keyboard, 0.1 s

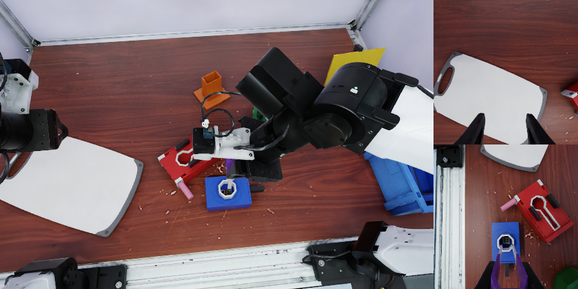R 30 429 167, -50 87 -3, -7 0 100, 27. L -319 420 233, -4 88 47, 100 -1 9, 47. Camera 617, 0 90 44, 100 0 0

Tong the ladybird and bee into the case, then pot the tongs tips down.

R> f1 x2
